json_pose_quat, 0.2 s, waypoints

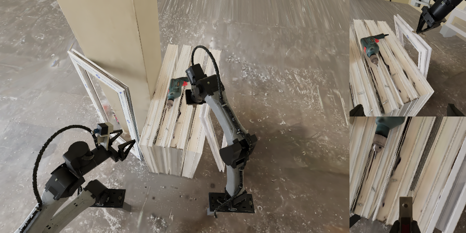R 409 -113 861, 39 11 -91, 15 -99 -5, 12. L 183 158 918, 72 -66 -22, -61 -75 26, 81. Camera -118 -38 1593, 51 1 -86, 3 -100 1
{"right": {"position": [0.409, -0.113, 0.861], "rotation": [0.040, -0.976, -0.067, -0.205], "gripper": 0.012}, "left": {"position": [0.183, 0.158, 0.918], "rotation": [0.302, 0.760, -0.181, 0.547], "gripper": 0.081}}

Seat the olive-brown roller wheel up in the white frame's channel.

{"right": {"position": [0.427, -0.142, 0.848], "rotation": [-0.118, -0.965, 0.014, -0.235], "gripper": 0.000}, "left": {"position": [0.179, 0.155, 0.910], "rotation": [0.303, 0.768, -0.196, 0.530], "gripper": 0.082}}
